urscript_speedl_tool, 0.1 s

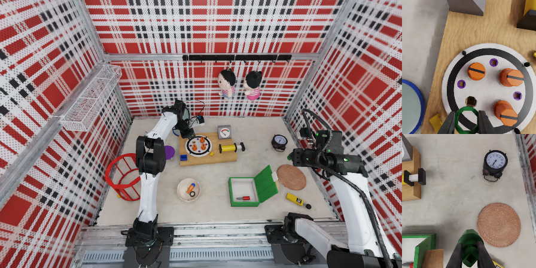R 408 590 396, -1 77 63, 100 2 -1, 17. L -41 713 622, 48 86 19, 30 5 -95, 26. Camera 837, 0 75 66, 100 -1 0

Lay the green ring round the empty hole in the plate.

speedl(in_tool([0.000, 0.000, 0.000, 0.00, 0.00, 0.00]), a=5) # right
rq_move(245) # right
speedl(in_tool([-0.043, -0.020, 0.031, 0.02, 0.03, 0.05]), a=5) # left
rq_move(217) # left
